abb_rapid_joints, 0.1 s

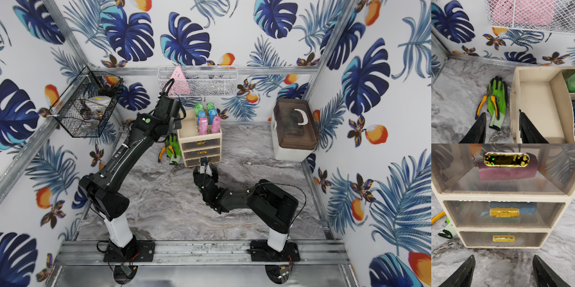R joints 56 102 46 35 45 14, 346 -3 127, 95 16 -28, 17 -98 1, 67. L joints -30 107 121 -57 -33 -26, 459 143 335, 79 17 -58, 19 -98 -2, 39. Camera -116 -58 886, 62 0 -78, 0 -100 0
T_ROB_R: MoveAbsJ [56.3,102.1,45.9,34.9,44.5,14.0], vmax, fine, tool0;
T_ROB_R: g_MoveTo 67.1;
T_ROB_L: MoveAbsJ [-30.4,106.7,120.8,-57.1,-32.7,-26.2], vmax, fine, tool0;
T_ROB_L: g_MoveTo 39.2;

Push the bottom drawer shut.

Stop;
